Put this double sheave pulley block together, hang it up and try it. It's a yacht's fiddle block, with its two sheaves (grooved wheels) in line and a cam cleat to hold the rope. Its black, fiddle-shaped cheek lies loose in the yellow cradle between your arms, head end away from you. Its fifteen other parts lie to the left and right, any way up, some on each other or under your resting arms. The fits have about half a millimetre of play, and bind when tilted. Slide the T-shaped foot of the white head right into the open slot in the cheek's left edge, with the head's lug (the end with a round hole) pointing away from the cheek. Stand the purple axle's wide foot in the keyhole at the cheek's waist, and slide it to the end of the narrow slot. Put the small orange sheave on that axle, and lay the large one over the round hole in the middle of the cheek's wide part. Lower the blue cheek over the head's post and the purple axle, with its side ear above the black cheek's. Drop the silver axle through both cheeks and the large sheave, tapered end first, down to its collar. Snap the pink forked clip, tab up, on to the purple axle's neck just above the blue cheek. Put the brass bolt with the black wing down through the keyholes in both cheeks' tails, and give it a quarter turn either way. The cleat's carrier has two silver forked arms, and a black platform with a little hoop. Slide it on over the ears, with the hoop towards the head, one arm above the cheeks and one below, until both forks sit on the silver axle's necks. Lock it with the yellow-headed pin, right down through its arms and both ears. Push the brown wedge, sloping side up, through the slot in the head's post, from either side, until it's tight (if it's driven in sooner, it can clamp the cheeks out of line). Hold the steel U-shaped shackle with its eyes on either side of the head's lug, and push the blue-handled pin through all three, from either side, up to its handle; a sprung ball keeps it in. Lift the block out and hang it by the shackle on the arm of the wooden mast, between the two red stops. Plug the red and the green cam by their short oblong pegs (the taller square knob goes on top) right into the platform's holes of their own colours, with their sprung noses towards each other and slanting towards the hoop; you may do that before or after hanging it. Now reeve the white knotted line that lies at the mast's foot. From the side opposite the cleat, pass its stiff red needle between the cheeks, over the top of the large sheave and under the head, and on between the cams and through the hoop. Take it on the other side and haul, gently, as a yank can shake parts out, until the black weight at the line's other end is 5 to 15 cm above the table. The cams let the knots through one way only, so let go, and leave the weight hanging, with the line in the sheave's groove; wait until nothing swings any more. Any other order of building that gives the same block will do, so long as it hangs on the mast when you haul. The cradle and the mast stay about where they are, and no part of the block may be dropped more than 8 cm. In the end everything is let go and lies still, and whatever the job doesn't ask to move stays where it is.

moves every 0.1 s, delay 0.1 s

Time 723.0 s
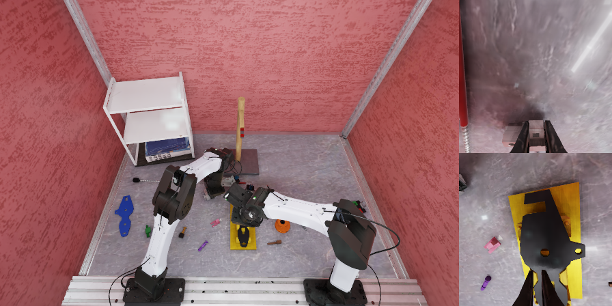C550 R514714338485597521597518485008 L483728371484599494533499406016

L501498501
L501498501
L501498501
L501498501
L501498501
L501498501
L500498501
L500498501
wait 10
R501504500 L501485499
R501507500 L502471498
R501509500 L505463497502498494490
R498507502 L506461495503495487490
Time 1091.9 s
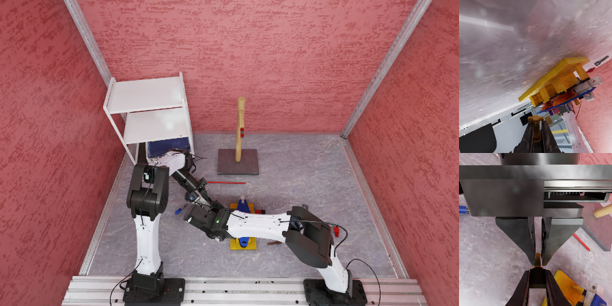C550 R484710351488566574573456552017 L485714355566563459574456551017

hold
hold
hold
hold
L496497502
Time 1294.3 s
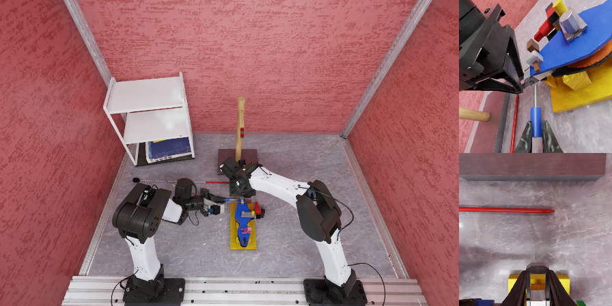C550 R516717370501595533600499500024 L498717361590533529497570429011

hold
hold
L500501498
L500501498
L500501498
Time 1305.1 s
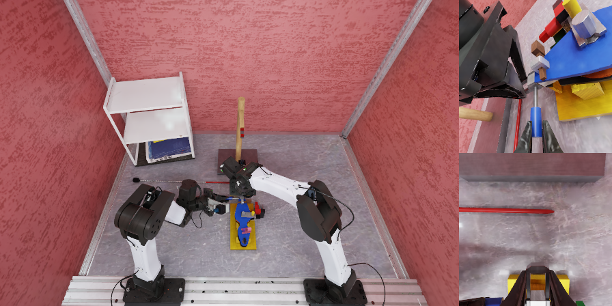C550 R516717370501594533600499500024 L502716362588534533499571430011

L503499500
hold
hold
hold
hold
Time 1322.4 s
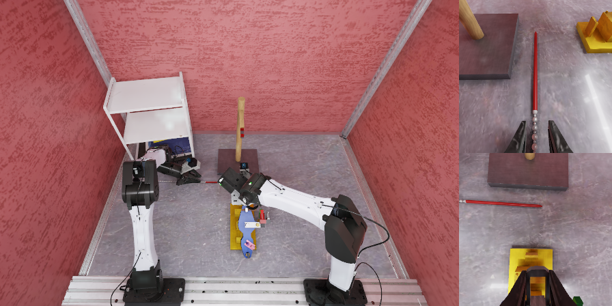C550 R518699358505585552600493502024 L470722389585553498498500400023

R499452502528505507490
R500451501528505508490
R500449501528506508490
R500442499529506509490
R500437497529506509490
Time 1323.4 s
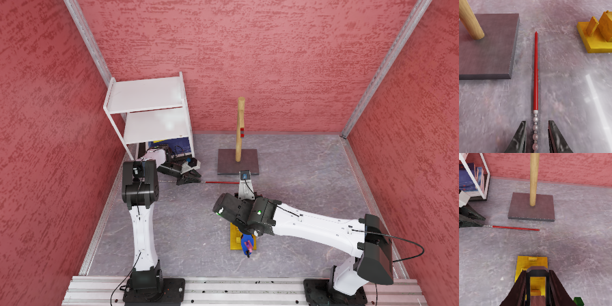C550 R517676347504556583600491501024 L470722389585553498498500400023

R509432514531507509490
R506435520532506509490
R503437523532506509490
R501441527532506510490
R500441529532505512490
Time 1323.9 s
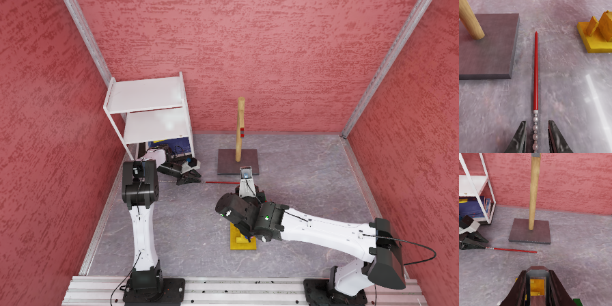C550 R516666352502535594599489502024 L470722389585553498498501400023

R505439529532506513490
R510435527532507515490
R510434526532507516490
R510437527532506517490
R507442527532505516490
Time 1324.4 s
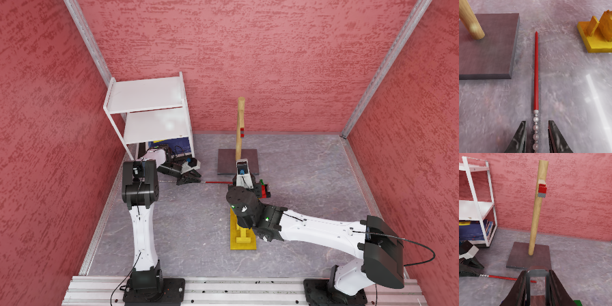C550 R515660361500514599599487502024 L470722389585553498498501400023

R506448527531503515490
R505451525530501515490
R505449520529499516490
R507447513527499516490
R508448502522498517490
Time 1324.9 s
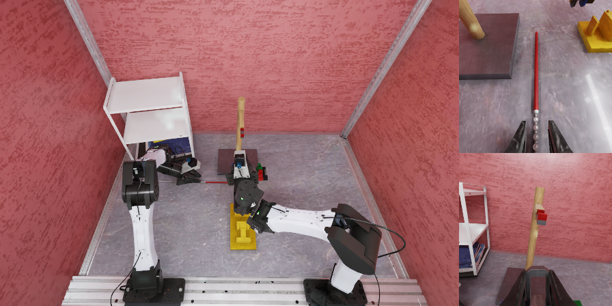C550 R514658374503493600599485496024 L470722389585553498498501400023

R508448499521498517490
R507449499520498517490
R507452501520498516490
R507454502519497516490
R507451501519497516490
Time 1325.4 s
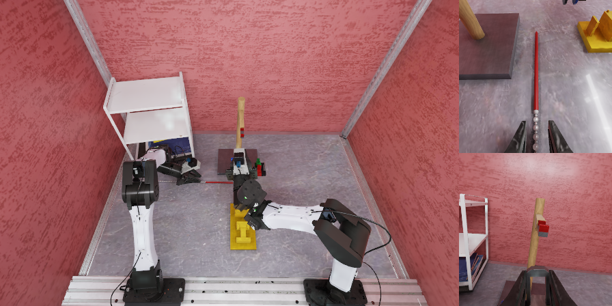C550 R513656378501483599599485496024 L470722389585553498498501400023

R507449499520497517490
R507450496518497517490
R508453493517497516490
R509454491515498516490
R509455492514498516490
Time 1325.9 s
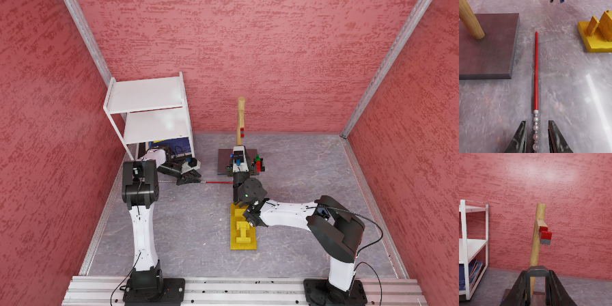C550 R512654380500478598599487497024 L470722389585553498498501400023

R509457492514498515490
R509457492514498515490
R510460492513498515490
R510466492511499513490
R509473492509499512490
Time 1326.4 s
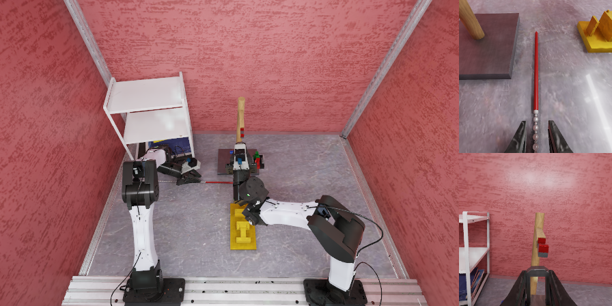C550 R513649380500473596600492497024 L470722389585553498498501400023

R508478493507499510490
R507481494506499508490
R506485495505500506490
R505488496503500505490
R504491497502500503490
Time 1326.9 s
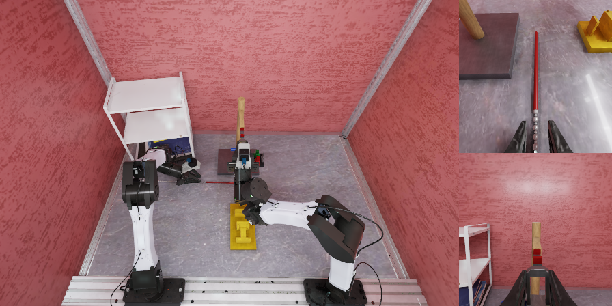C550 R514645378502468595600498497024 L470722389585553498498501400023

R502495498
hold
R499502501
R498504501
R498504501
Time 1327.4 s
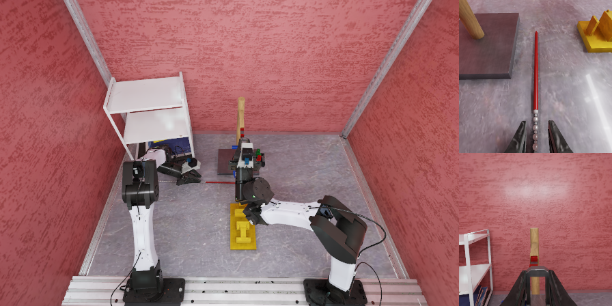C550 R515642378503466594600501497024 L470722389585553498498501400023

R498504501
R498503501
R498503501
R499503501
R499504501
R499504501
R499503501
R499503501
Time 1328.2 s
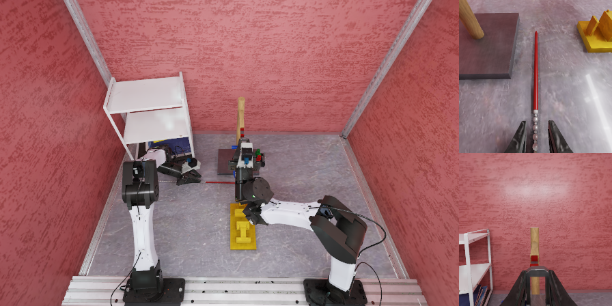C550 R515643378503466594600501497024 L470722389585553498498501400023

R499502500
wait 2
R500500504501500500490
R499499506502500500490
R498498508
R497499509503500500490
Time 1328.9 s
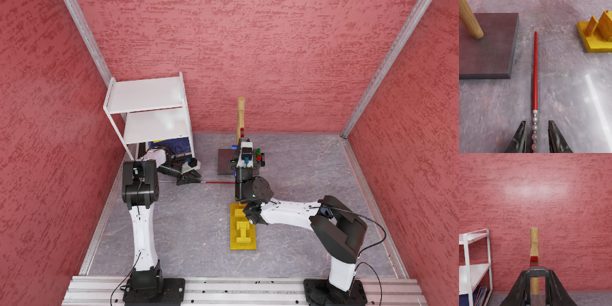C550 R515642378503466594600501497024 L470722389585553498498500400023

R495502510504499499490
R494505510504499498490
R495505507503499498490
R497502504
R497500501
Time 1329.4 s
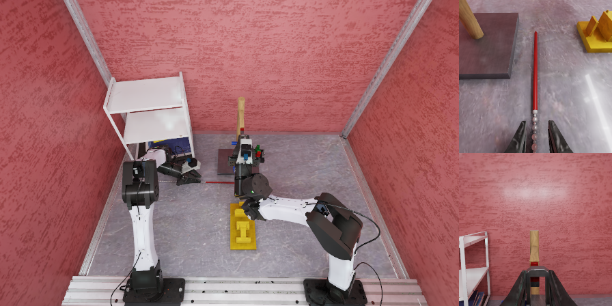C550 R515642381503464593600501497024 L470722389585553498498500400023

R497500501
R498500501
R498501501
R498502501
R498502501
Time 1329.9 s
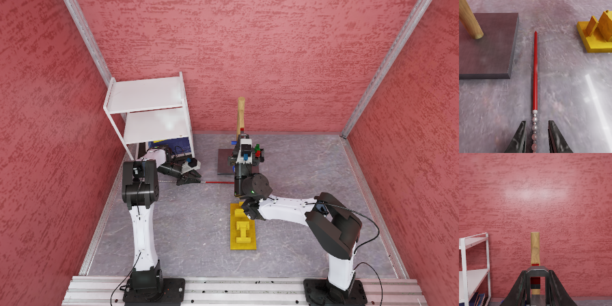C550 R514641381503462593600501497024 L470722389585553498498500400023

hold
hold
hold
hold
hold
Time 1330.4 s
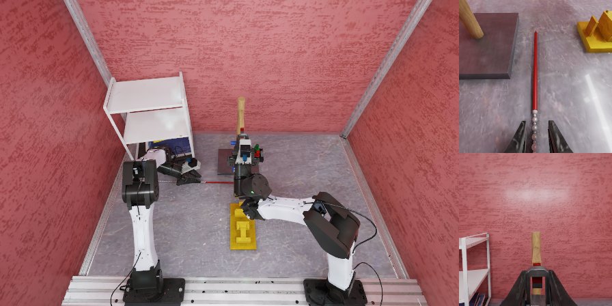C550 R514641382502462592600501498024 L470722389585553498498500400023

hold
R500501502
R500501504
R500501506
R499503507
R498504507
R498505507
R498505507
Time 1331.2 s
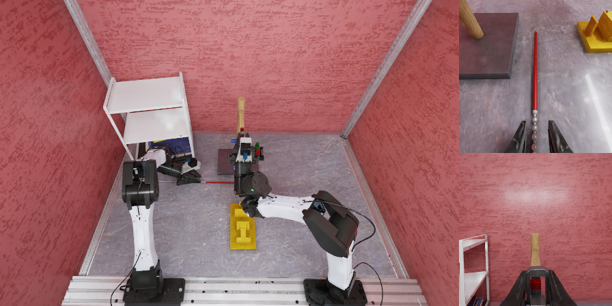C550 R514641383503461592600501497024 L470722389585553498498500400023

R498505507
R498506506
R498506505
R498507503
R498506503
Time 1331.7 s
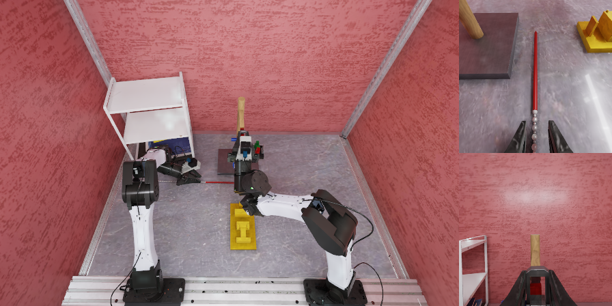C550 R514641385503460592600501497024 L470722389585553498498500400023

R498506503
R498506503
R498506502
R498504502
R499502501
hold
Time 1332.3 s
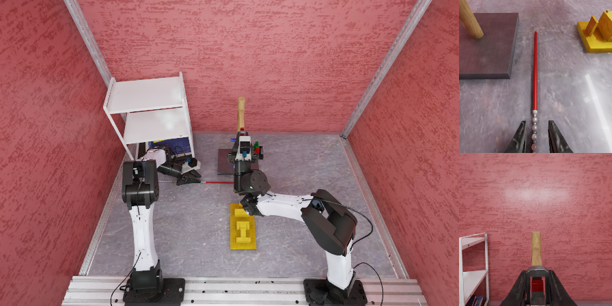C550 R514642386502462592600500498024 L470722389585553498498500400023

hold
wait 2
R501499503
R501499506
R501500509
R500502510
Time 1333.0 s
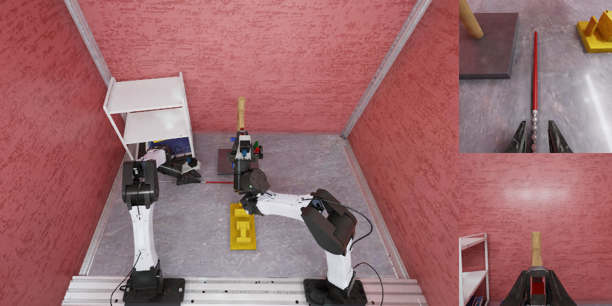C550 R514642386503462592600501497024 L470722389585553498498500400023

R498506508499499500490
R498509505499499501490
R496509501500498502490
R495508499500498503490
R496505498501498503490
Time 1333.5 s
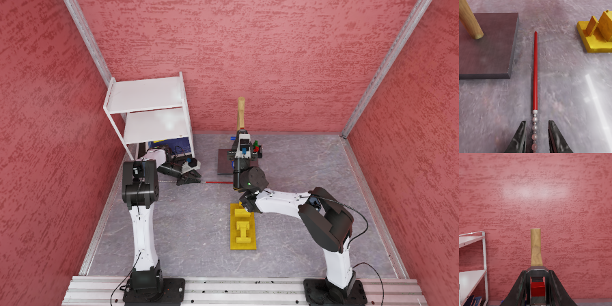C550 R514645389503463593600501497024 L470722389585553498498500400023

R499502497501499504490
R500502498501499504490
R500503498501500504490
R501503499501500503490
R501503499
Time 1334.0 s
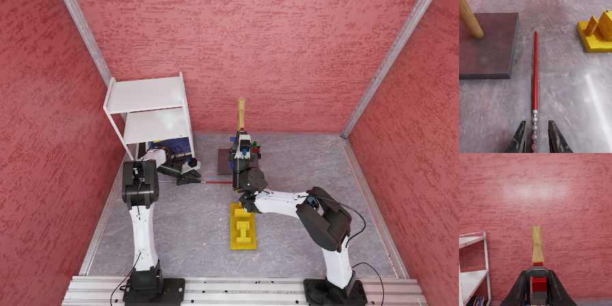C550 R513645389504462593600505498024 L470722389585553498498500400023

R501503499
R501503498
R501503498
R501503499
R501503499
R500503499
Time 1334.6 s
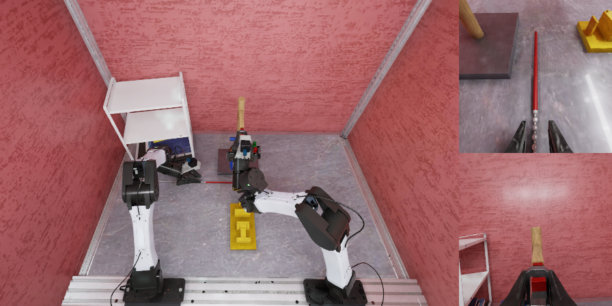C550 R514645389504462592600506498024 L470722389585553498498500400023

R500503499
R500503499
R500503499
R500503499
R500503500
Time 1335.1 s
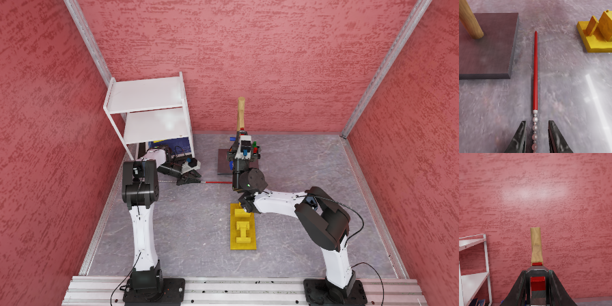C550 R514645389505462592600507498024 L470722389585553498498500400023

R500503500
R500503500
R500503500 L509504500500501500500
R500502500 L516508499500502500500
R500503500 L516508499
R499502500 L517511498
R499502500 L514512498
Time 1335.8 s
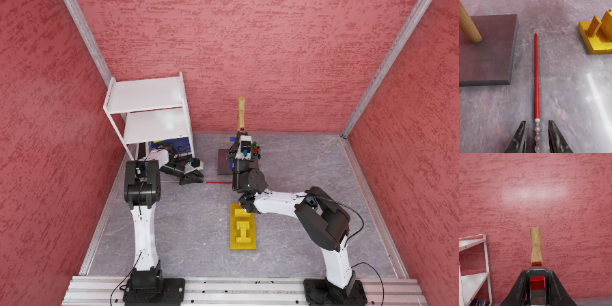C550 R514645389505461592600507498024 L475723390584553497495502400023

R499503501 L510511499
R499502501 L509510499499500500500
R499502501 L509510499
R499502501 L509510498
R499502501 L509511497
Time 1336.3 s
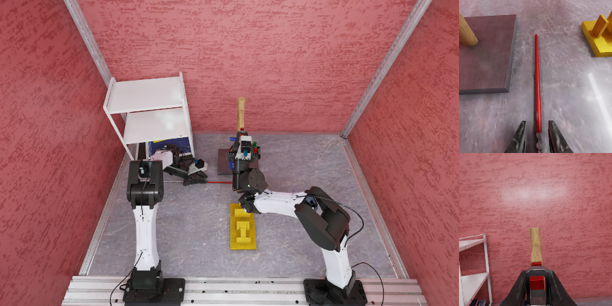C550 R514645389505461592600507498024 L478725390584554498495503400023

R499502501 L509512497
R499502501 L509512497
R499502501 L507511497
R499502501 L504509497
R499502501 L502508497
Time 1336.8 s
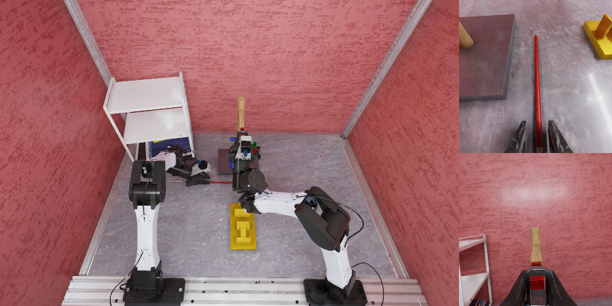C550 R514645389505461592600507498024 L481726390584554498495504400023

R499502501 L501508497
R499502501 L501508496
R499502501 L501508496
R499502501 L501508496
R499502501 L501506497
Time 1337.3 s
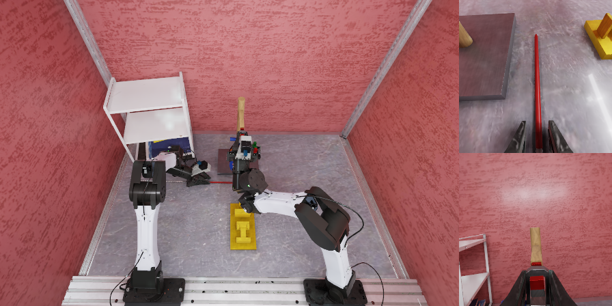C550 R514645389505461592600507498024 L481727390584554497496502400023

R499502501 L501503498
R499502500
R499502501
R499502501
R499502501
hold
L500499500500500500477
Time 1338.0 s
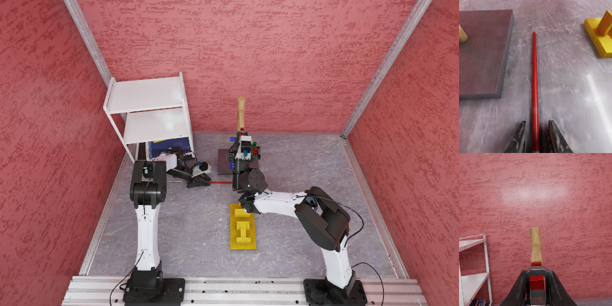C550 R514645389505461592600507498024 L481728389584554497495501400023

L500499500500500500477
L499499500500500500492
L499499500500500500495
L500499500500500500495
L500499500500500500495
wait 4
R500499500 L497487501
R500498500500500501490 L494474501500499500495
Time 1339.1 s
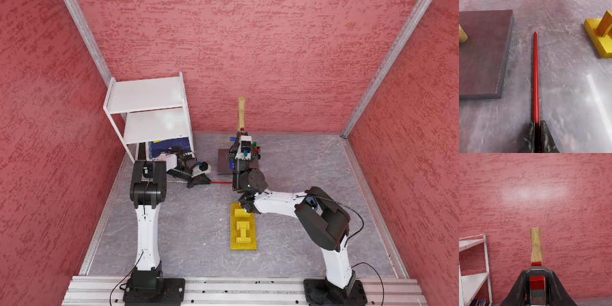C550 R514645389505461592600507498024 L481728389584553497495501400006

R500498500500500501514 L485464500
R500498500501500501512 L477454500
R501498500501500501509 L476454502504500500495
R503495495503500504500 L470453498506499500495
R504496490503500504500 L468457492506500500495
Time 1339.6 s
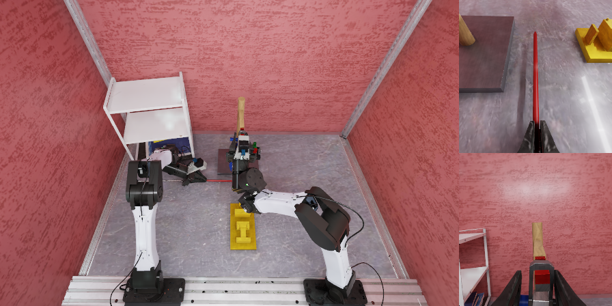C550 R513647390503465593600503498035 L475720388585553496497497400006

R504496488503500504500 L471461489505500500495
R505497486503501504500 L474462481508499500495
R506494484504501505500 L478462474510499501495
R506493482504501505500 L480460467512498501495
R507491484504501505500 L485467479511499501495
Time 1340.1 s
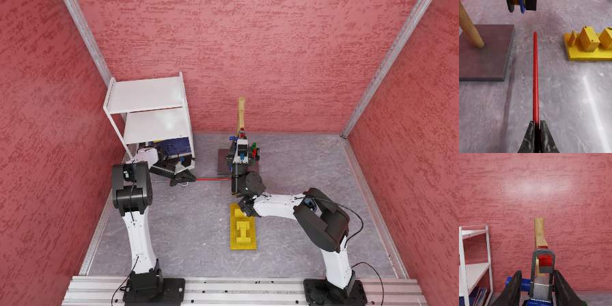C550 R512650387502466594600503499035 L465711381585553500500501400006

R509487480504501504500 L487471479513498501495
R510483476504502504500 L489475475513497501495
R511480471504502504500 L488473466514495500495
R512478477505503506500 L489473480515496501495
R518480485504503501500 L489469484519496501495
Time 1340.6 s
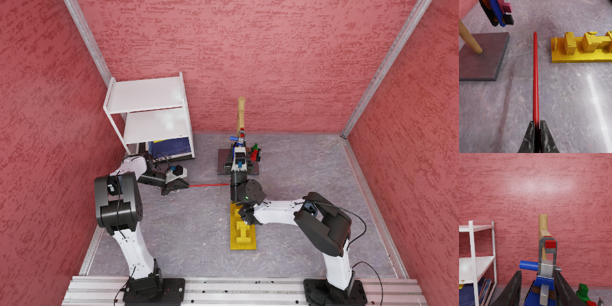C550 R510651379499467594600500501035 L460701367584553511505511401006

R522484493502504495500 L490469483520495501495
R523486496501504491500 L489469478519494500495
R519485498500502486500 L489462481524494501495
R518487501498501482500 L490460484528495501495
R517491502496500478500 L493462487530496502495
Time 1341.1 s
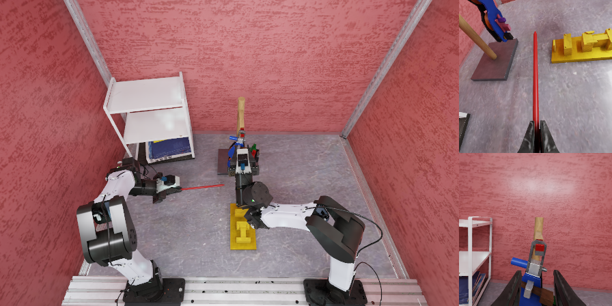C550 R514649377497469595599488499035 L456693359581552526512529405006

R515492502496499476500 L494463492531498503495
R513494503495498475500 L495463498532499503495
R512497503494498474500 L494463502532500504495
R512499503493498474500 L494463503532501505495
R512500503492497474500 L494461504532501506495
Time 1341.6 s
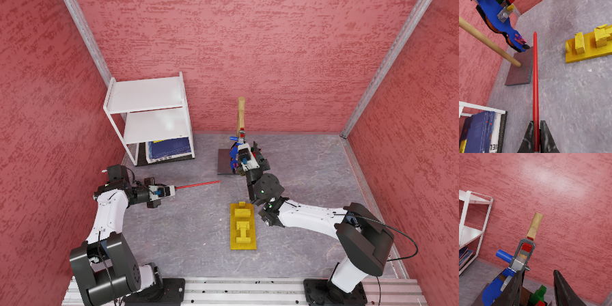C550 R520648378488480597591460503035 L454682355577544545513559420006

R512501504491497474500 L494460504533502507495
R511501505491496474500 L494460503533502507495
R510500505490496475500 L494461505533503508495
R509496506491495477500 L494461506532503509495
R511494505491495478500 L496463515532506509495
